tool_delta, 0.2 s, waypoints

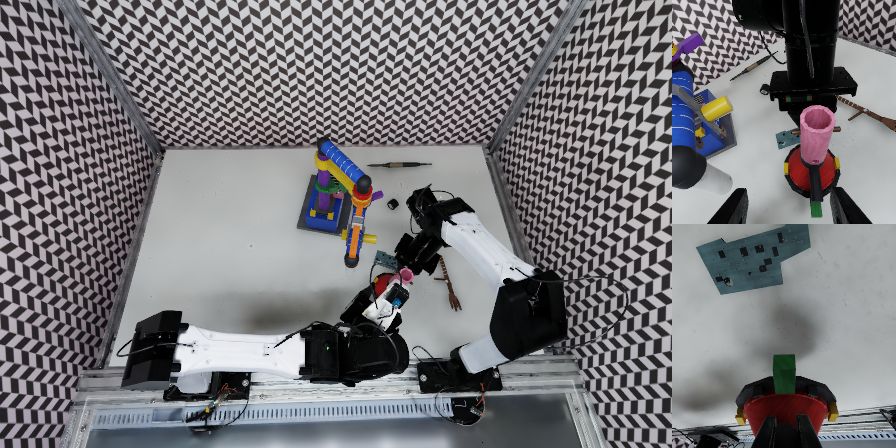R 185 832 337, -29 95 -14, 83 17 -53, 14. L 109 711 232, 40 41 82, 82 24 -52, 52. Camera 943, 2 87 49, 100 -2 0

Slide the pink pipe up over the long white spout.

R500498499501500500486 L463522530495512496501
